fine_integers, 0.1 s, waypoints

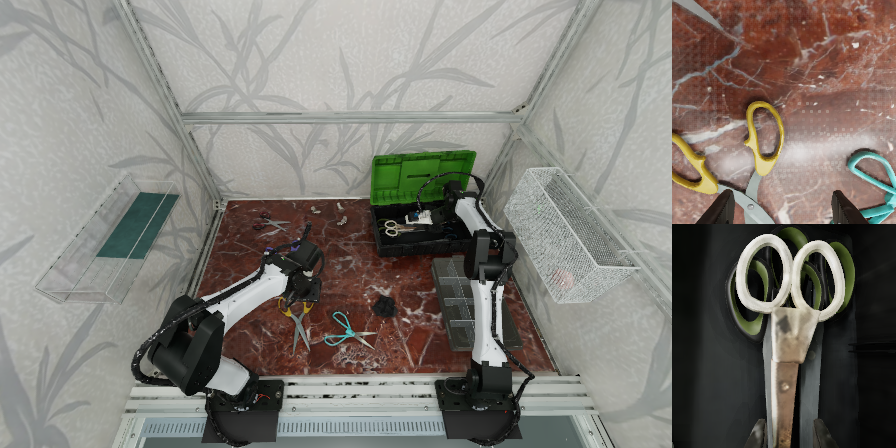R 560 -246 41, 26 55 -79, 93 9 36, 24. L 255 147 86, 21 -13 -97, -13 -99 11, 53. Camera -111 52 879, 63 1 -77, 0 -100 -1
56023,-24575,4097,-17976,-21953,-9308,2405,25536,14730,8617,29953,-1849,3323,5284

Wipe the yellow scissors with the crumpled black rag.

54023,-24576,11097,-20375,-20999,-9280,4336,25536,14751,8680,30005,-1718,3384,5360
